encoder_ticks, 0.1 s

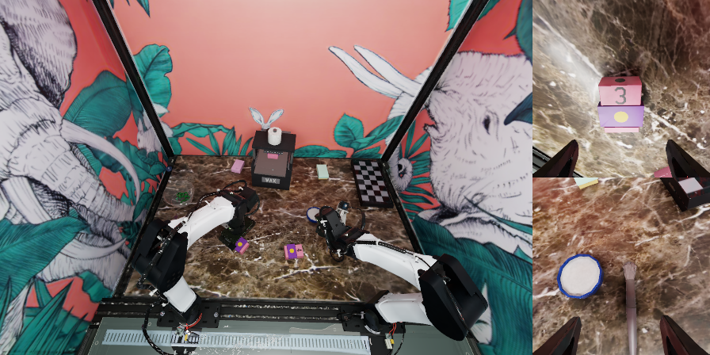R joints 35 78 38 -18 34 48, 304 -205 79, 68 -21 -70, -35 -94 -6, 70. L joints -31 94 67 -63 0 -86, 240 156 72, -1 0 -100, 81 -59 -1, 83. Camera -115 53 863, 64 1 -77, 2 -100 1
2448,2937,2482,1846,2436,2590,70,1690,3119,2809,1331,2046,1071,83

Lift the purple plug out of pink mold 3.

2446,2945,2435,1873,2451,2574,70,1690,3119,2809,1331,2046,1071,84
